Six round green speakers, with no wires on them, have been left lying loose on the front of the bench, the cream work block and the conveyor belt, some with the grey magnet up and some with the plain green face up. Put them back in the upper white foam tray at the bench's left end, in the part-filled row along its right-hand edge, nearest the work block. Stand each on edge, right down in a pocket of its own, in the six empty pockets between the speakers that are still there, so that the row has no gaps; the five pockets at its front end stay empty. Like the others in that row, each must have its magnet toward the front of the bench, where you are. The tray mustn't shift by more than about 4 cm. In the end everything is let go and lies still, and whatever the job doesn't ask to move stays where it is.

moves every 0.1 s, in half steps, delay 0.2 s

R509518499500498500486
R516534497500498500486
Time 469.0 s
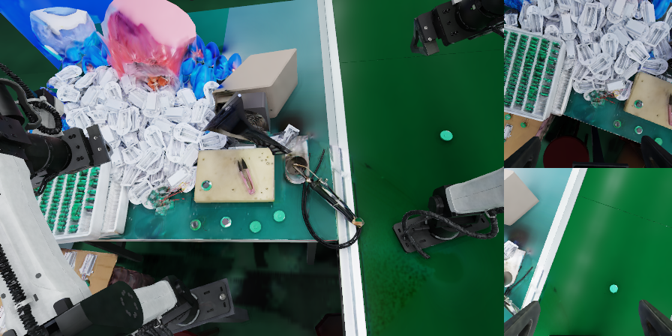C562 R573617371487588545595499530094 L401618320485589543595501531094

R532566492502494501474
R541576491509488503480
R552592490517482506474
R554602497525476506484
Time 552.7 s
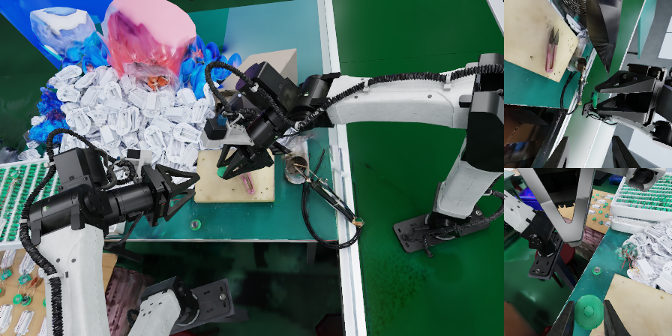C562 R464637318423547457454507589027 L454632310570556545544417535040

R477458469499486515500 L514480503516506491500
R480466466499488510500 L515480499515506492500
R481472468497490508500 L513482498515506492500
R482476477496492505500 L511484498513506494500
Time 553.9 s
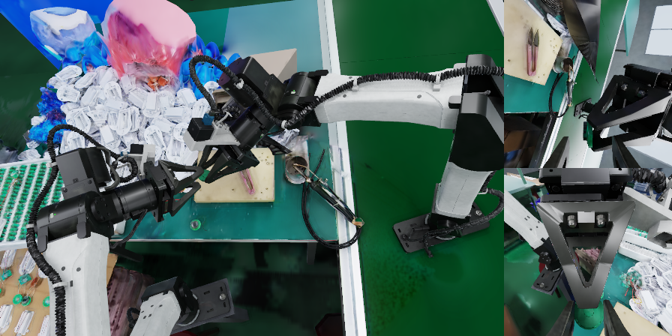C562 R457629312424540449445500583027 L457629311573548548539412527040

R498494493
R499496496
R501498496
R501496498
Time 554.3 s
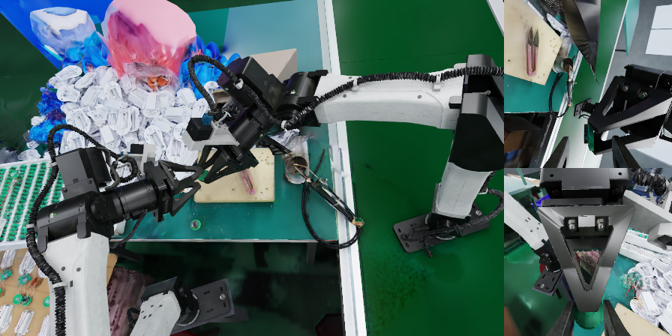C562 R457628312424540449445501583027 L457629311573548548539412527040

R501496498
R501496498
R501496498
hold
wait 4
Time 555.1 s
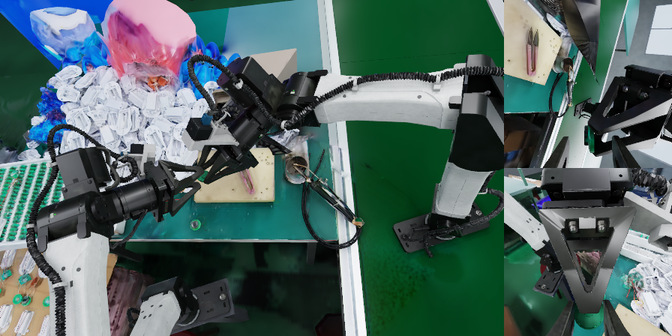C562 R457628312424540449445501583027 L457629311573548548540412527040

hold
L498502499500500500466
L498502499500500500466
L498502499498498499485
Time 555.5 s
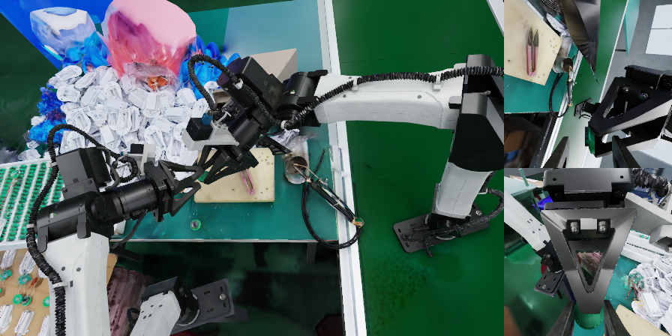C562 R457628311424539448444501583027 L457629311573548548540412527030

hold
hold
hold
L501500498498500499506
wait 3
R500500500500500500515
R500500500500500500515
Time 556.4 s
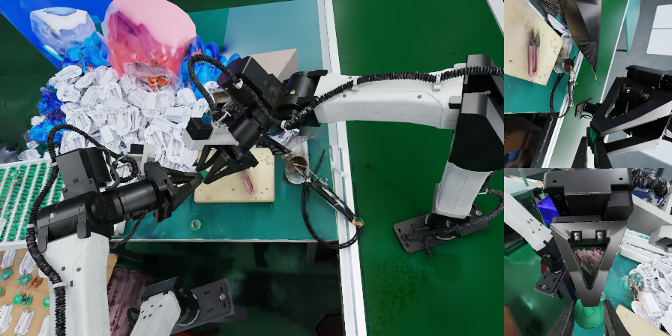C562 R457628312424539448444501583027 L456629311573549548540413527006

R500500500500500500509
hold
hold
hold
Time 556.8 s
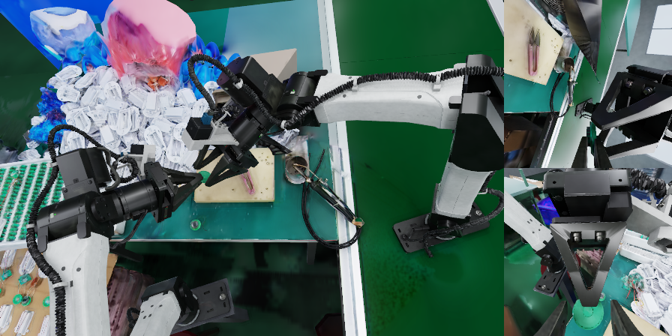C562 R457628312424539448444501583041 L456629311573549548540413527006

L484494497497494503500
L469490492492490506500
R504516508499504496500 L434494497483476513500
R510530514499508491500 L404498503474468521500
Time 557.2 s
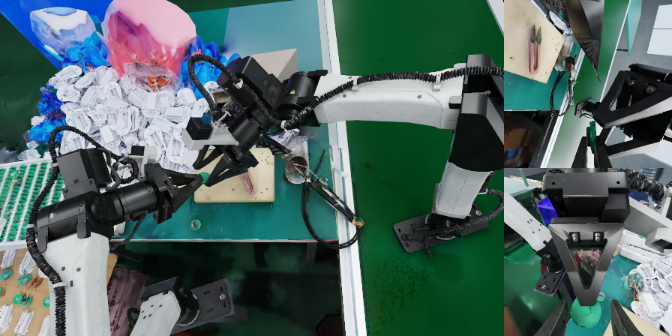C562 R457628312424539448444501583041 L457630311573549547540413529006

R487568506498526476500 L372524509456456530500
R467606497496542461500 L354542512444448536500
R440642484498566444500 L346556511436442540500
R421666477501584435500 L337560512431436542500
